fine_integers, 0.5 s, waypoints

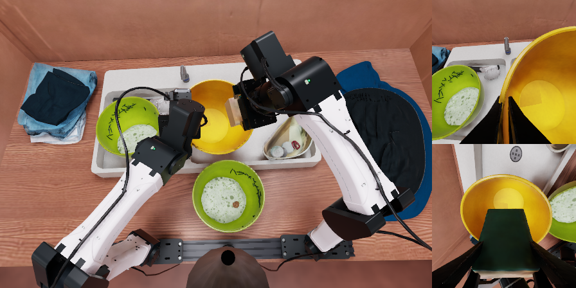R 312 -31 339, 31 35 -88, -89 -23 -40, 55. L 350 128 269, 80 10 -59, 3 -99 -13, 6. Camera 3 19 887, 38 2 -93, -3 -100 -4
31233,-3118,33868,-21432,15664,-538,5455,35001,12809,26901,-26948,499,-13554,567

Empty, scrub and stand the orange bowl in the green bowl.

28404,-1516,38886,-20041,14120,-1227,1424,34774,11544,27289,-26490,1983,-14101,0
